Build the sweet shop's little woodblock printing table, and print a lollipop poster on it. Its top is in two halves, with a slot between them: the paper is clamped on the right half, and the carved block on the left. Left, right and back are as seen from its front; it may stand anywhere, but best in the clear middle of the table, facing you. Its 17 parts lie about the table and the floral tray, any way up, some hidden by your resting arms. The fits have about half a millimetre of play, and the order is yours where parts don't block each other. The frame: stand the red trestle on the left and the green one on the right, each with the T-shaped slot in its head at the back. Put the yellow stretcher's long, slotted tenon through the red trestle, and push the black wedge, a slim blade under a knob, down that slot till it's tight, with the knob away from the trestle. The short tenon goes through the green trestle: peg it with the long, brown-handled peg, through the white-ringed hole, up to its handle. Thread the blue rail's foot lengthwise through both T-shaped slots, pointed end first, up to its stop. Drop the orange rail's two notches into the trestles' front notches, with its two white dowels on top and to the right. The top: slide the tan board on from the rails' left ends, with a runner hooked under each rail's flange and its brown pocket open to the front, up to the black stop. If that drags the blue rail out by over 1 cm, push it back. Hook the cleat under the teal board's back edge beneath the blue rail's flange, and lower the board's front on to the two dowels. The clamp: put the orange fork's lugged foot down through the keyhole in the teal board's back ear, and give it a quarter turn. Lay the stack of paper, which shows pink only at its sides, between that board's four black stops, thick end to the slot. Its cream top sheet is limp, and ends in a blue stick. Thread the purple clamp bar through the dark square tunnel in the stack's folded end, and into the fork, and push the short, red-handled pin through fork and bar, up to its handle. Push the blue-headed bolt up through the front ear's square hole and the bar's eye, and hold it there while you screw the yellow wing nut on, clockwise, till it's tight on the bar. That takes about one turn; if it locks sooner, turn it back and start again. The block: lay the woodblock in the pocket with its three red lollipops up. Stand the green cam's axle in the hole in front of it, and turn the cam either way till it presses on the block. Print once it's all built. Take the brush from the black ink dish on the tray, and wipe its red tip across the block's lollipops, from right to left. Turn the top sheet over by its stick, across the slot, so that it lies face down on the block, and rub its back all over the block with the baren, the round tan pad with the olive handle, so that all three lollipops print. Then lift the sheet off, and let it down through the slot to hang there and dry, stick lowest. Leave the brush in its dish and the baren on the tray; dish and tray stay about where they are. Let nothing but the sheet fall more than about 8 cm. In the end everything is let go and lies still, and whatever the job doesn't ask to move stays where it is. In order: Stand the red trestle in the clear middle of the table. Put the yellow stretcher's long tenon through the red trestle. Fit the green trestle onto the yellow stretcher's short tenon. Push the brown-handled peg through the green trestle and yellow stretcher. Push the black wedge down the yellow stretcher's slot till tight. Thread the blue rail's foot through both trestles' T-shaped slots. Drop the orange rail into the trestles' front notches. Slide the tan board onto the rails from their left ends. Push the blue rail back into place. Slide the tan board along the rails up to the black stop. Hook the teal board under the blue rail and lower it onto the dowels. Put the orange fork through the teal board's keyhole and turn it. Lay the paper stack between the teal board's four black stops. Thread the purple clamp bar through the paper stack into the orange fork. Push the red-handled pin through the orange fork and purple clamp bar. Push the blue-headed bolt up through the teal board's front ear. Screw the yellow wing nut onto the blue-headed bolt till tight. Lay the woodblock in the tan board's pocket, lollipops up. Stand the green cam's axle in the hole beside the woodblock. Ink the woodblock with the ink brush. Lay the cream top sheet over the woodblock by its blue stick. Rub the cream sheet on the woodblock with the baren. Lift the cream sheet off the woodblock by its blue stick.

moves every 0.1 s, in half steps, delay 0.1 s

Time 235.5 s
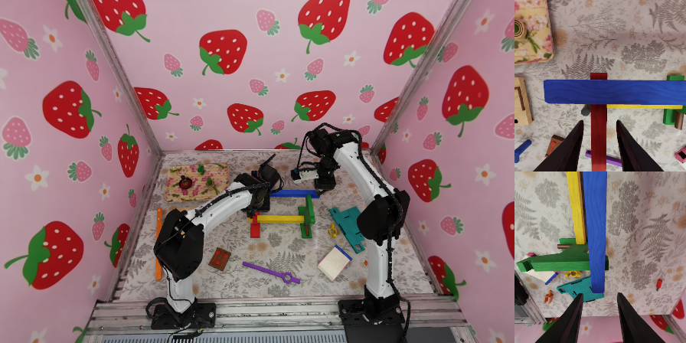C550 R559679376497600501502499600047 L499690364500594534600501498045

R501500496 L480424462
R502500494 L450414450498498499500
R502500494 L427426444497496497500
R501500496 L417446446496496499500
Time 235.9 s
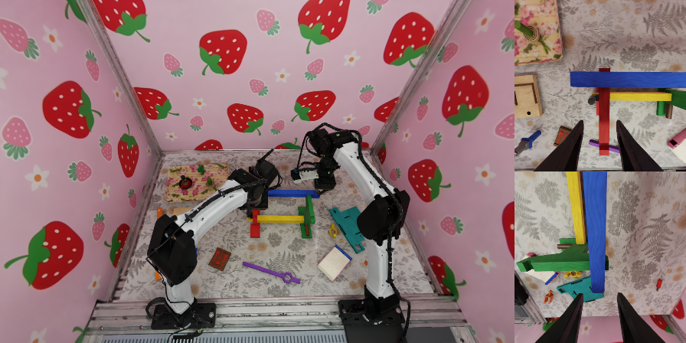C550 R559679376497600501502499600047 L495677360501593536600499499045

R501500496 L411474454492496501500
R502500494 L436498462489500504500
R502500494 L441504461489502504500
R501500496 L437504460490502502500
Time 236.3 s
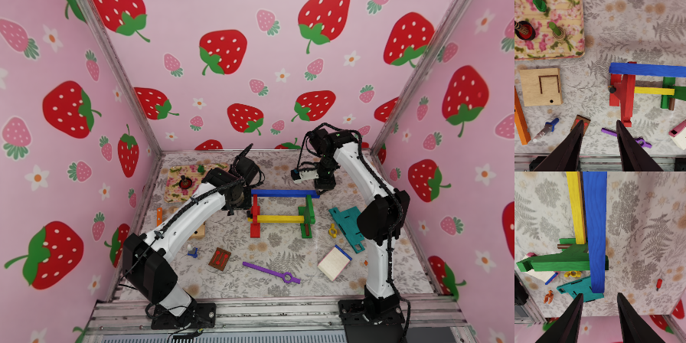C550 R559679376497600501502499600047 L482671356500593536600499503045

R501500496 L422500456490500499500
R501500496 L440498465493500499500
R501500496 L444502464494502498500
R501500496 L441512461494502498500
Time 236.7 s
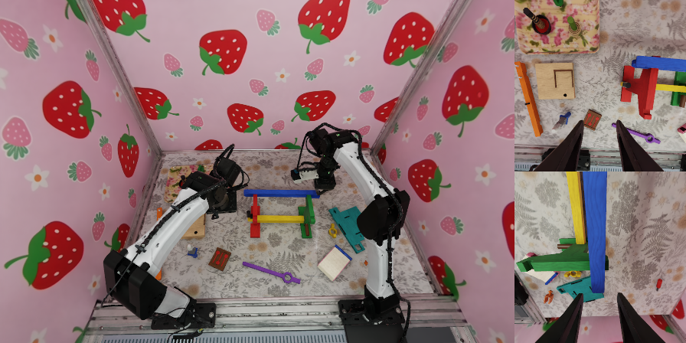C550 R559679376497600501502499600047 L471669352499593536600499505045

R502500494 L427518457493500496500
R502500494 L446510465
R501500496 L452514464497504497500
R501500496 L450524463495504496500
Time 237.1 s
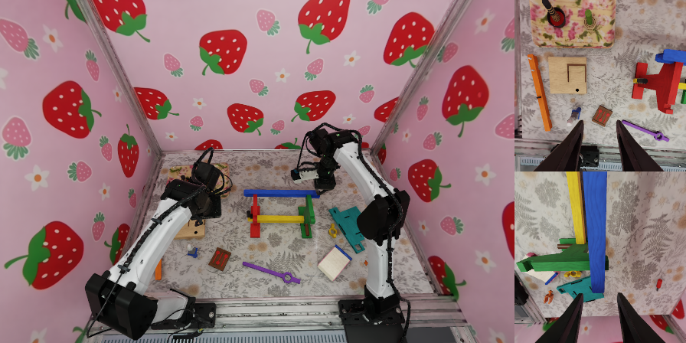C550 R559679376497600501502499600047 L459670346499593535600498508045

R501500496 L434530457495500496500
R501500496 L454520471
R501500496 L459524474502504494500
R502500494 L457532474504504495500
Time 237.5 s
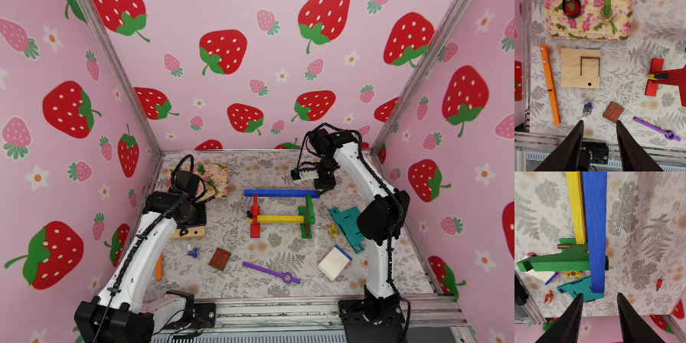C550 R559679376497600501502499600047 L448672341498594535599498512045

R501500496 L442542467504500495500
R501500496 L460530479505504497500
R502500494 L463532488508506496500
R502500494 L460542492510506498500
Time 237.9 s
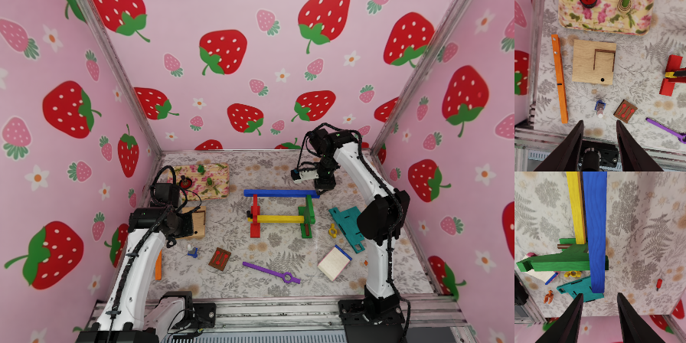C550 R559679376497600501502499600047 L438677335496593536599498516045

R501500496 L446552486510500498500
R501500496 L464538493510504498500
R501500496 L465538504514506499500
R501500496 L460542513516506500500
